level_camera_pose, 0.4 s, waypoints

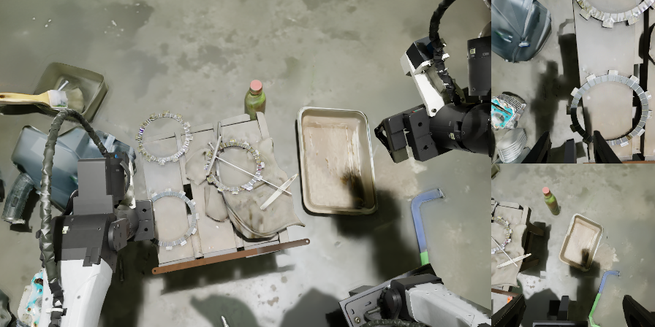R 249 536 222, -17 89 42, 93 0 37, 93. L -197 710 107, -4 97 25, 99 1 11, 42. Camera 1094, 1 96 28, 100 -1 0
R562634306483589542593500537093 L451677277496597525599501511042

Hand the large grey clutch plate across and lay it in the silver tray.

L451681276496597523599502511042
